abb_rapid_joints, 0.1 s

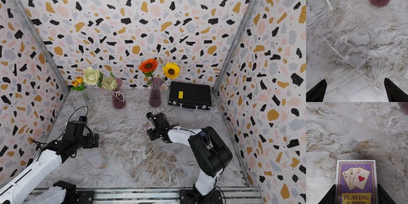R joints 34 100 50 -4 -1 0, 350 -79 58, 51 33 -79, 55 -83 0, 60. L joints -16 57 35 -30 -11 -12, 269 263 123, 64 1 -77, 1 -100 0, 97. Camera -132 -60 888, 65 -2 -76, -1 -100 2
T_ROB_R: MoveAbsJ [33.8,99.6,50.4,-3.6,-1.1,-0.3], vmax, fine, tool0;
T_ROB_R: g_MoveTo 59.7;
T_ROB_L: MoveAbsJ [-15.9,57.0,35.2,-29.9,-10.5,-12.1], vmax, fine, tool0;
T_ROB_L: g_MoveTo 97.0;

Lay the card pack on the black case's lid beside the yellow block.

T_ROB_R: MoveAbsJ [28.8,98.7,54.3,-6.6,-2.4,-2.0], vmax, fine, tool0;
T_ROB_R: g_MoveTo 18.7;
T_ROB_L: g_MoveTo 98.4;
